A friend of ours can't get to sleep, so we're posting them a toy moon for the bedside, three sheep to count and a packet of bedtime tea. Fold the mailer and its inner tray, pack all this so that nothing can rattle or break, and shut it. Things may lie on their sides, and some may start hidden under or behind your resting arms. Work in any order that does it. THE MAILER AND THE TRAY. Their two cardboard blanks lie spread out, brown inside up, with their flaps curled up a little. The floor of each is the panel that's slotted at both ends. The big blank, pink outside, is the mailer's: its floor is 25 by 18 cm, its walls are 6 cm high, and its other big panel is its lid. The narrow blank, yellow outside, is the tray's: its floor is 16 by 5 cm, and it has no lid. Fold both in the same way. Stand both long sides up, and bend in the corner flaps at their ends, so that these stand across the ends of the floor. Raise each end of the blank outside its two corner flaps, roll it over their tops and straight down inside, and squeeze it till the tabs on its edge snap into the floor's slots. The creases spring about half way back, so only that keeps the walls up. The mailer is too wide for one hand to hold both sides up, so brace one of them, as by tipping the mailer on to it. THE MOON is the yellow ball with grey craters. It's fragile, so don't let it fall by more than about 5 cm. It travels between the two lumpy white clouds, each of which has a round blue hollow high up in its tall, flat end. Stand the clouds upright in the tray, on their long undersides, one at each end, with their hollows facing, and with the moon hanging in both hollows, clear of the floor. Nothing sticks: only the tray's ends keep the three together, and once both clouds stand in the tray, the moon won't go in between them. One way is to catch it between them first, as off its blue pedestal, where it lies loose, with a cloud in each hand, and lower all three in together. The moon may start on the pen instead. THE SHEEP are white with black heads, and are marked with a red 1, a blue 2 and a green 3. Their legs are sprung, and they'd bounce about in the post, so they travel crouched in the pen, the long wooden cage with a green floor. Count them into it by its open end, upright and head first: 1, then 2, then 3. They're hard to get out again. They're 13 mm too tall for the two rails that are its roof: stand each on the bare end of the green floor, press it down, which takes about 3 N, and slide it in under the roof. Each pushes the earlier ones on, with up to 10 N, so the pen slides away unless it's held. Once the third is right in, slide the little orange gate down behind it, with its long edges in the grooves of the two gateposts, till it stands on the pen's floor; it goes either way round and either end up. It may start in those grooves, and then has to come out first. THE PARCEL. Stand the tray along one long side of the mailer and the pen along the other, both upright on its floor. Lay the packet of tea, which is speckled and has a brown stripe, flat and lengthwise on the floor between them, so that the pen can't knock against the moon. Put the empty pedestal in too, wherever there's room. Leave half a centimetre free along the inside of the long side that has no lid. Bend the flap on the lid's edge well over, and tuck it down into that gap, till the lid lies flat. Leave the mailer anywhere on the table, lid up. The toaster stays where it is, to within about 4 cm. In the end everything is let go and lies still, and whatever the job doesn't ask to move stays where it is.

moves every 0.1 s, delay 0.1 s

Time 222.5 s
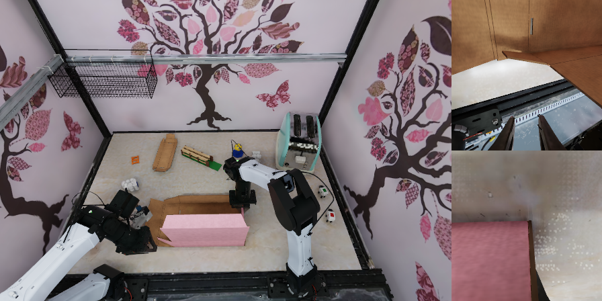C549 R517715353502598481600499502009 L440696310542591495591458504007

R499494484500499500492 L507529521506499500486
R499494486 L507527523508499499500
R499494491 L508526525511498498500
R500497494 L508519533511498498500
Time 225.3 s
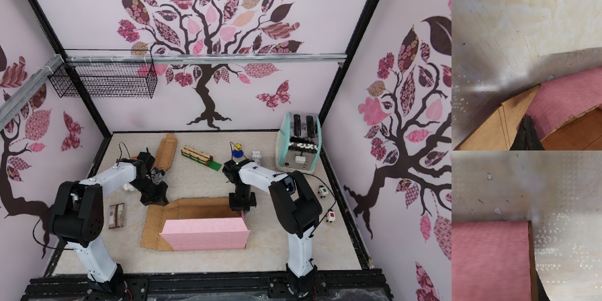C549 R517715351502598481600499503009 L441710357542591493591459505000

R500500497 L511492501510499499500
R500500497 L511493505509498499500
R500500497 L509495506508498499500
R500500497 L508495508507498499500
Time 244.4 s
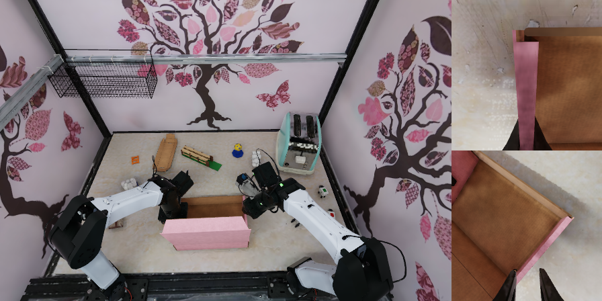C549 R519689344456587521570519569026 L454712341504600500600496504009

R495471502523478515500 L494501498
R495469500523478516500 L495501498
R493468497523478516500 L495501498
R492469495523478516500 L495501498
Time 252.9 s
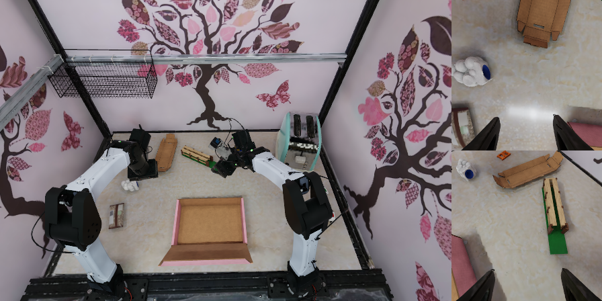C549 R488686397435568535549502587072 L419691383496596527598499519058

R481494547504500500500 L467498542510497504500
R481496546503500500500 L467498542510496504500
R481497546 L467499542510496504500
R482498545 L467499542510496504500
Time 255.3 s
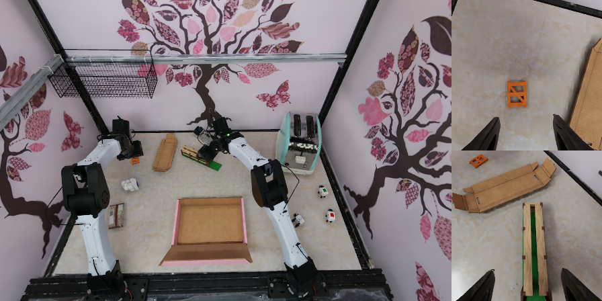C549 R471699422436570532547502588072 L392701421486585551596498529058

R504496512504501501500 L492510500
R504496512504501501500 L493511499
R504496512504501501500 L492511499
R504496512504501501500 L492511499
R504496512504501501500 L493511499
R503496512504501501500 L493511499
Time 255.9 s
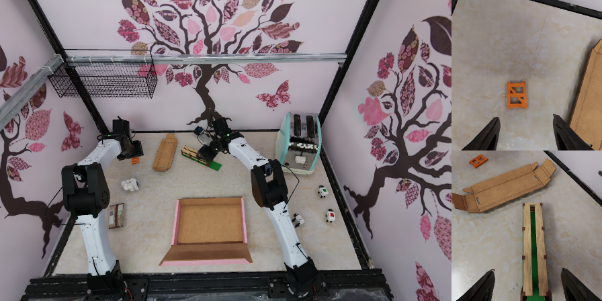C549 R471699422436570533547502588072 L392701421486585551596498529058

R502495510504500501500 L493511499
R501495507503500501500 L492511498
R501495506503500501500 L492511499
R501494506503500501500 L493510498
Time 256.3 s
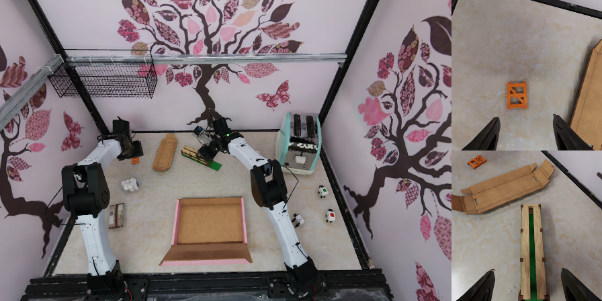C549 R471699423436569533547502588072 L392702421486585551596498529058

R502495506503500501500 L494507499
R502495505 L495505499
R502495505 L495505499
R502496505 L495505499
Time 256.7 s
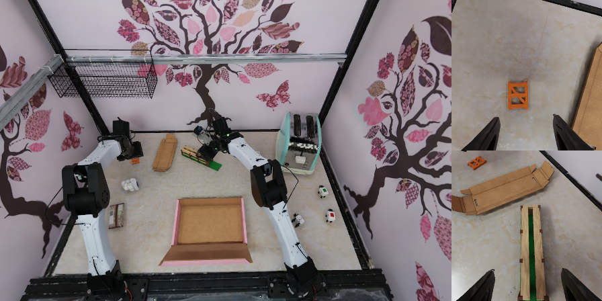C549 R471699423436569534547501588072 L392703421486585551595498530058

R502496504 L495505499
R502496504 L495505499
R502496504 L495505499
R502496504 L496504500
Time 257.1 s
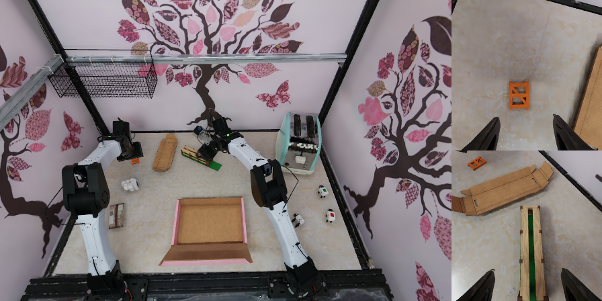C549 R471699423436569534547501588072 L391703421485585550595499530058

R502496504 L498502500
R502496504
R502496504
R502496504
R503496504
R500504506 L498509503
R497512508 L495516506
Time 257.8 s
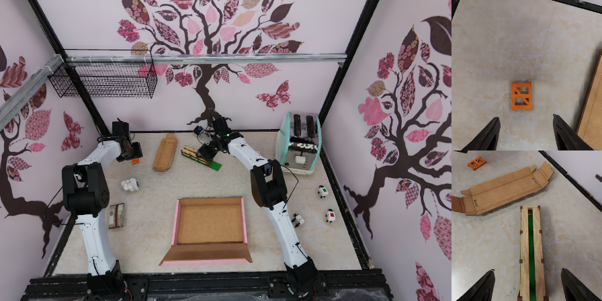C549 R471699423435568534547501588072 L390705421484585550595499531058

R495520509 L492522508
R494525509 L491524509
R494521510 L492520509
R494514510503501501500 L495515509
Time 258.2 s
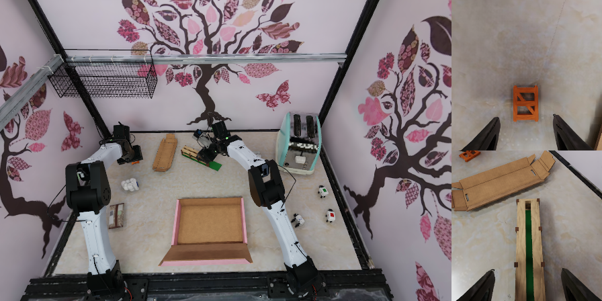C549 R470709425437570533548502588072 L387713423484586548595500532058

R494504509503500502500 L499507507
R493501508503500502500 L501506505501501499500
R493500507503500502500 L502506504
R493502506503500502500 L502508503
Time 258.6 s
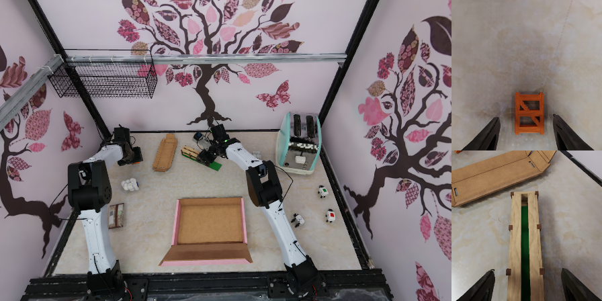C549 R469711426436569534548501588072 L387716424483586549595500532058

R494503504 L502506503
R495503505 L501505503
R495503505 L501506502500501499500
R495504505 L502508502
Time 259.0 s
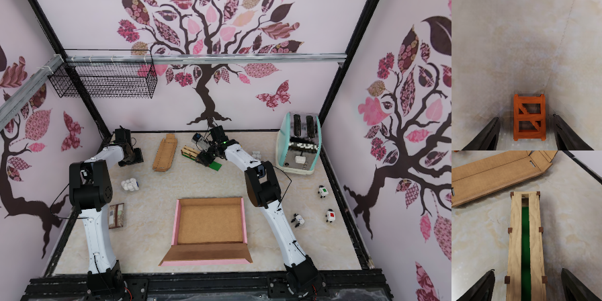C549 R468714427436569534547501588072 L386717424483586549595500532058

R495503505 L502509501
R496500504 L502506501
R497497504 L502506501
R497495504 L502506501
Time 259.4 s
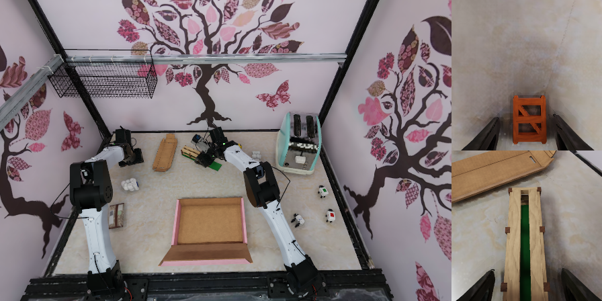C549 R467716427436569534547501588072 L386718424483586549595501532058

R498495504 L502506501
R498495504 L502506501
R498496503 L502506501
R498496503 L502506501
R498496503 L502506501
R498496503 L502506501
R498496503 L502506501
R498496503 L502506501
R498496503 L502506501
R498496503 L502506501
R498496503 L502506501
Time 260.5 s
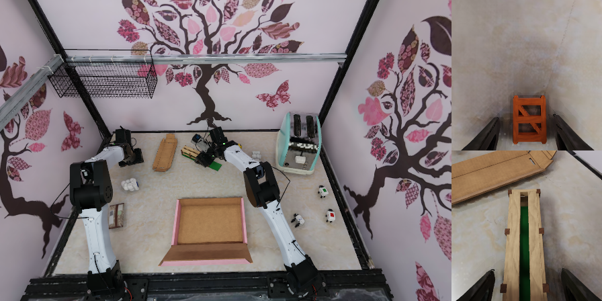C549 R467715427436568535548500588072 L386718424483586549595501532058

R499497502 L502506501
L502506501
L502506501
L502506501
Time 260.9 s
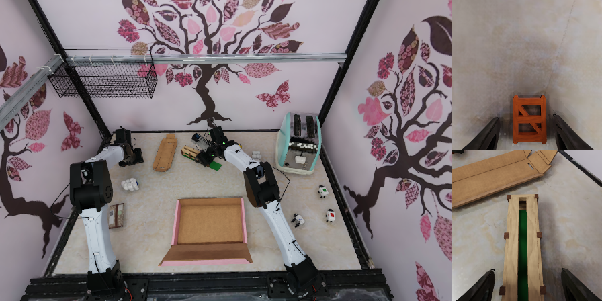C549 R467714428435567535548500588072 L386718424483586549595501532058

R500501500500500500460 L502506501499501498464
R500501500500500500460 L502506501499501498464
R500501500499500500460 L501506500499500499476
R500501500499500500480 L500506498498500500490
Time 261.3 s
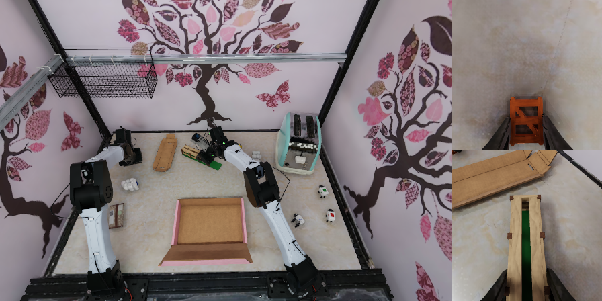C549 R467714428435567536548499588039 L387718425484585550595499531034

R500502499499500500482 L499506498498500500490
R501502498499500499482 L500506498498500500490
R501501498499500499482 L500506498
R501502498 L500506498
R501502498 L500506498
R501502498 L500506498
R501501498 L500506498
R501501498 L499506498
R501502498 L500506498
R501502498 L500505499
R501501498 L500506498
R501501498 L500506498
R501501498 L500505499
R501501498 L500505498
R501502498 L500505498
R501502498 L500506498
R501502498 L500505499
R501501498 L500506498
R501501498 L500505499
R501502498 L500505499
R501501498 L500505499
R501501498 L500505498
R501501498 L500505499
R501501498 L500505499
R501501498 L500506498
R501501498 L500505499
R501501498 L500505498
R501501498 L500506499
R501482497 L500484499
R501462496 L500462499500500500490
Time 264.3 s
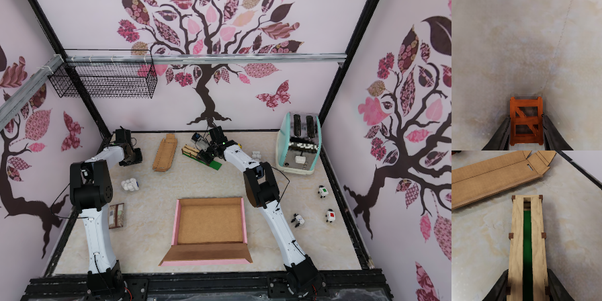C549 R467714428436568536548500588039 L387718425484586549595499531034

R502459483500494500490 L502448498
R503461471502487501490 L504437498
R504471471501487501490 L504443498504500500490
R502469467503484503490 L510444495505505500490
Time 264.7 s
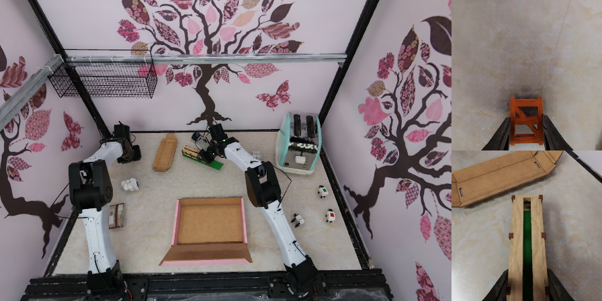C549 R469711422437572528543503590039 L387711424485587546595500531034

R502468464505481505490 L516447492505509500490
R503469465505482505490 L518453492504510500490
R501467465507480506490 L525460487503513499490
R500466463508479507490 L533467482503516499490
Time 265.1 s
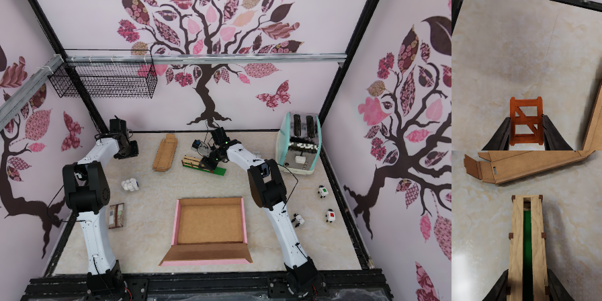C549 R470711411434573517530505595039 L388702422485586549596502526034

R501469466507481506490 L534473482502516498490
R502471464507479507490 L538472484503518498490
R503473461506478507490 L539470487505519498490
R503476465505481506490 L533472488505515498490
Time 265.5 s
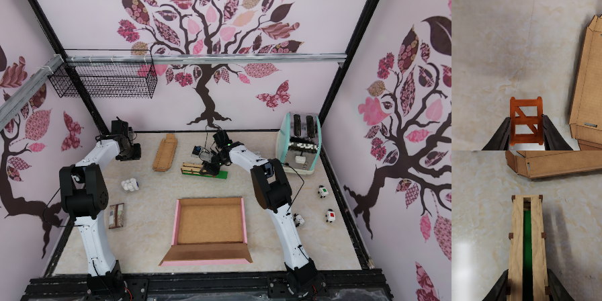C549 R472710400431572506512503599039 L396702416492588547599502512034

R501484472504485506490 L536470488506517498490
R500491478504489506490 L539469488507519497490
R500491484503492506490 L532470491507515497490
R498492491504494506490 L532470491507515497490
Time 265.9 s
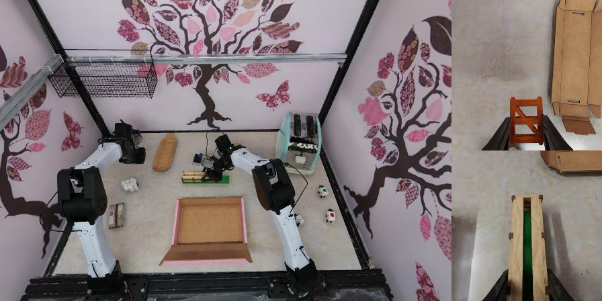C549 R474713393430571499501503600039 L405700410500588547600502497034

R497491495504496505490 L531470492507515497490
R497495495503497505490 L531472490506515497490
R498494495502497504490 L527473493506512497490
R499495495501498503490 L524474494506511497490
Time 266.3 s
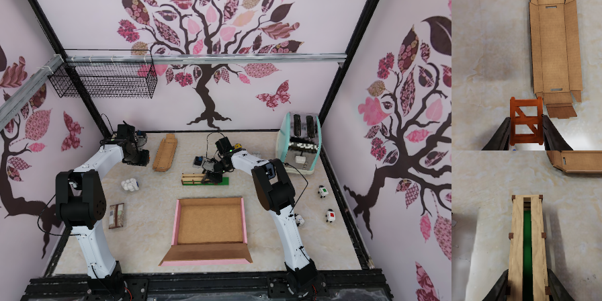C549 R473713393428569500500500600039 L410699408505588547599501486034

R500497495501498502490 L522475493506510497490
R500498495501498502490 L522476493506510497490
R500499494 L522474494506509497490
R500500494 L521474496506509497490
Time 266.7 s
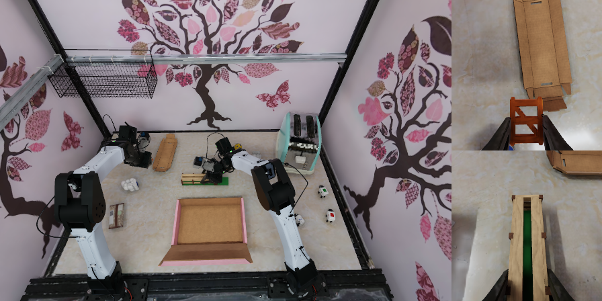C549 R473714393427569500500500600039 L413699406508588547598501481034

R501501494 L520474496506508496490
R501501494 L520475495506508496490
R502502494 L519476495505507496490
R502502494 L517476497506506497490
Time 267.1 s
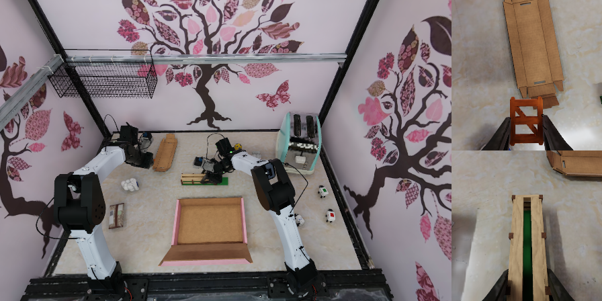C549 R472714393427568500499499600039 L415698405510588547597501476034

R502502494 L515476498506505497490
R502502494 L513476498506504497490
R502502494 L512476499506504496490
R502501494 L512476500506504496490
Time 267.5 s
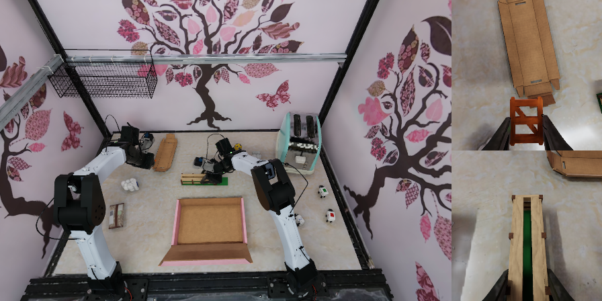C549 R472714393426567500499498600039 L416698404511588546597501475034

R503501494 L512476500506504496490
R503501494 L511476500506503497490
R502501495 L511476500506503497490
R502501496 L511476500506503497490
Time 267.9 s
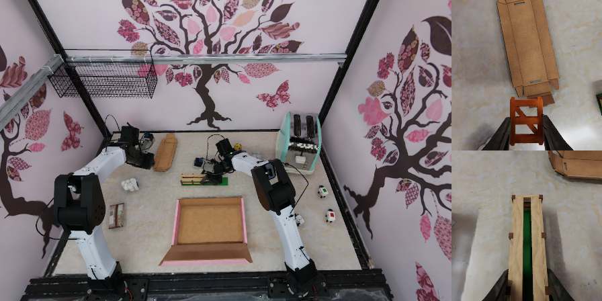C549 R472714393426567500498497600039 L416698404511588546597501475034

R502501496 L511476500506503497490
R502501496 L511476500506503497490
R502501496 L511476500506503497490
R502501496 L510479500505503497490
R502501496 L507487500503502497490
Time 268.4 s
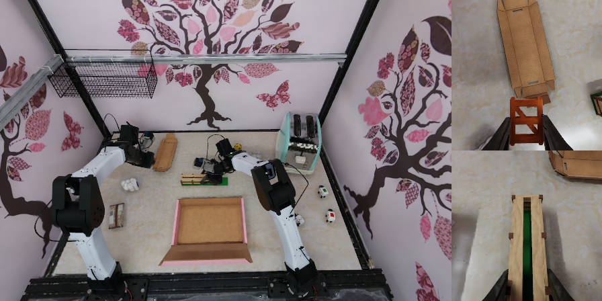C549 R472714393426567500498497600039 L418693404513586550596501473034

R502501497 L503497500
R501501497
R501501497
R501501498
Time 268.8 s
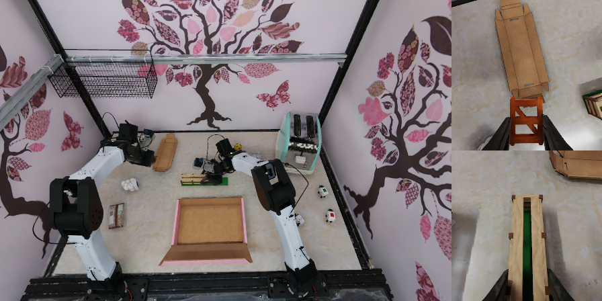C549 R472714393426567500498497600039 L419691404515585551596500472034

R501501498
R501501498
R501501498
R501501498
R501501498
R501501498
R501500498
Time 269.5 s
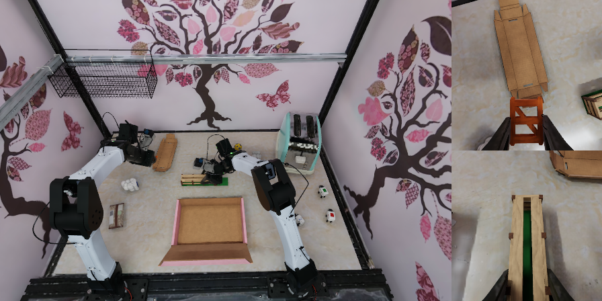C549 R472714392426567500498498600039 L419691404515585551596499472034

hold
hold
hold
hold
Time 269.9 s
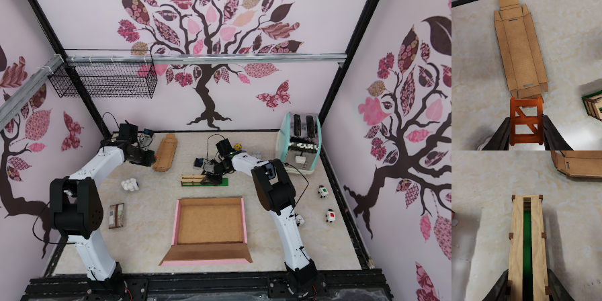C549 R473714392426567499498499600039 L419691404515585551596499472034

R500500501500500500518
R500500502501500500518
R502490502501500500515
R502477507504500502500
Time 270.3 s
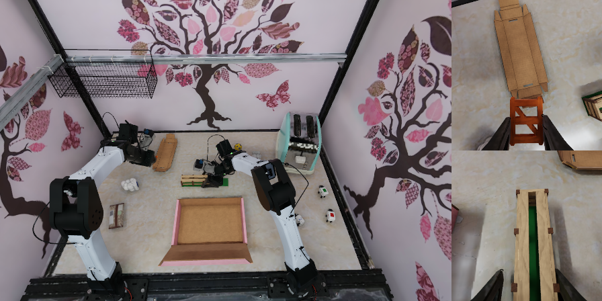C549 R474716390428569496498504600055 L419691404515585551596499472034

R504461509505500503500
R505445512507500504500
R505432514509500505500
R503439517510500505500
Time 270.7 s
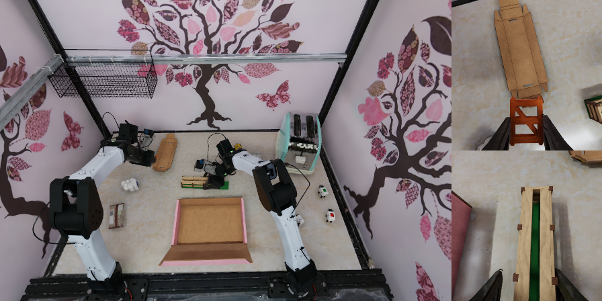C549 R476710388430571493497507600055 L419691404515585551596499472034

R512446512509504506500
R520454505508507505500
R522461503507508505500
R527464504508511506500 L508501499500502500490
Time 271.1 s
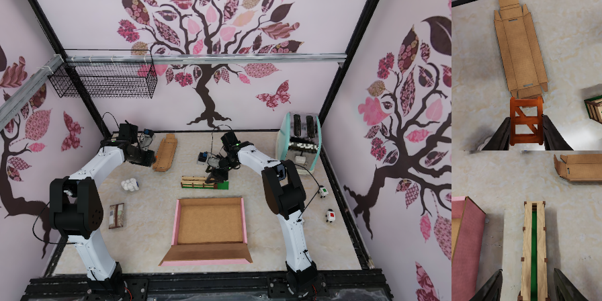C549 R482699386429570497501506600055 L419691404515585551596499472034

R530471504509515506500 L515502498500504501490
R534477503508517506500 L520502497500505500490
R533475507510518506500 L532501495500507500490
R531473511512518507500 L539502494500508500490
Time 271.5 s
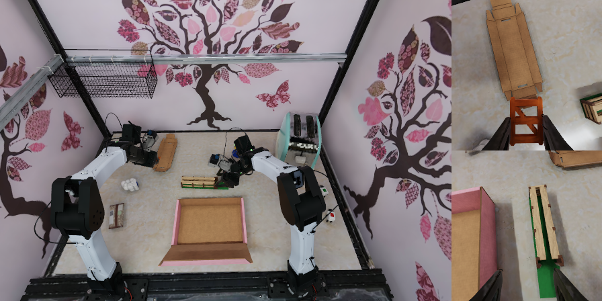C549 R494697379429570506516507599055 L424692403517585550595499468034

R532473510512518507500 L544501493500510500490
R522475514512514506500 L532501495500507500490
R522475514512514506500 L531502495500506500490
R525476512512514506500 L533502495501506500490
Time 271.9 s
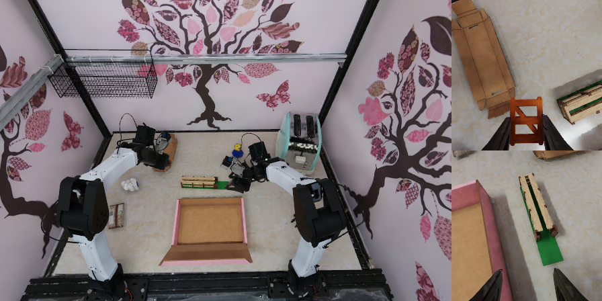C549 R505695376430569519531506595055 L438693401523585547590499457034

R533477506510517505500 L540502494501508500490
R525476511511513505500 L533501495501506500490
R524475512512513505500 L532501496500506500490
R527477510511514504500 L533500497500506500490
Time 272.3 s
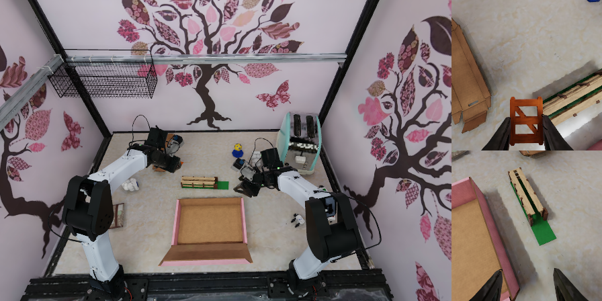C549 R513693373432567528542505591055 L450695398527585545586499449034

R534479505510517504500 L539499497501507500490
R526477509511514504500 L532494499502506500490
R526477510511513504500 L535491499503506500490
R529479509511514503500 L535490501503506500490
